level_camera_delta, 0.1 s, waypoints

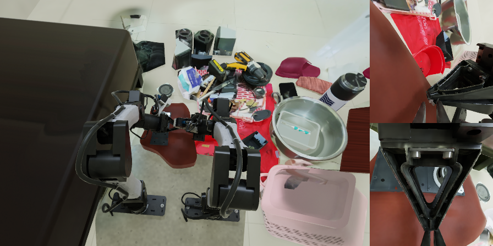R -2 737 386, -74 59 32, 11 -36 92, 3. L -29 733 386, 87 49 8, 48 -79 -37, 11. Camera 917, 0 88 48, 100 0 0

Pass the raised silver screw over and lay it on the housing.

R500499500500500500497 L499500500501501501490
